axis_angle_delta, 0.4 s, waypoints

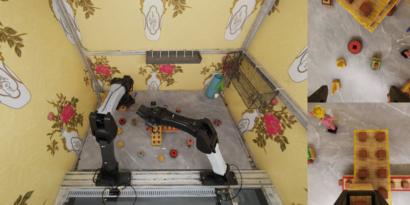R 325 70 144, 53 1 -85, 0 -100 -2, 31. L 398 273 203, 13 22 -97, 51 -85 -13, 79. Camera -141 58 882, 65 1 -76, 0 -100 -2

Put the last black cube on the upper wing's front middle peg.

right position: -0.1 -0.4 -0.7; rotation: -0.92 0.37 -0.14 1.1; gripper: 0.0
left position: 0.0 0.0 0.0; rotation: -0.67 -0.74 -0.02 0.1; gripper: 7.9
